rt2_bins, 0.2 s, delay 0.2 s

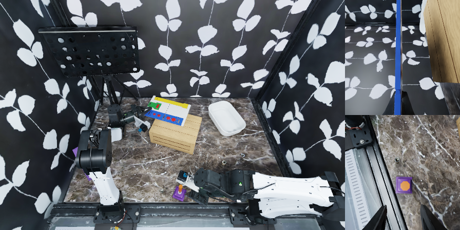R 69 -11 153, 19 54 -82, 94 -34 -1, 49. L 454 185 208, 49 -87 -1, -1 1 -100, 4. Camera -120 63 871, 63 0 -78, 1 -100 1

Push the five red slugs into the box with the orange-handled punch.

0 131 135 113 126 128 127 160 128 128 128 128 128 128 255
